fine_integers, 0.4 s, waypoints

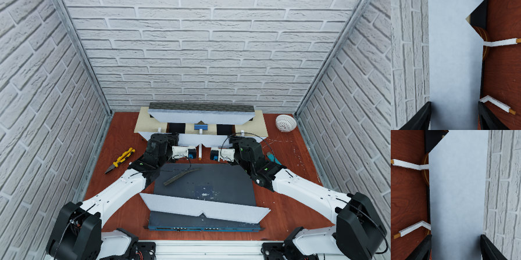R 366 -87 208, 85 28 -44, 46 -1 89, 59. L 374 135 209, 83 -34 -44, -46 1 -89, 59. Camera -118 64 890, 63 -1 -78, 0 -100 1
36591,-8735,20758,14705,17372,12133,5869,37408,13513,20868,-14380,17948,-12607,5865

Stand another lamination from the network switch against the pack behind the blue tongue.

52021,-9084,21281,12421,15750,13338,4248,52757,13214,21151,-12104,16149,-13710,4248
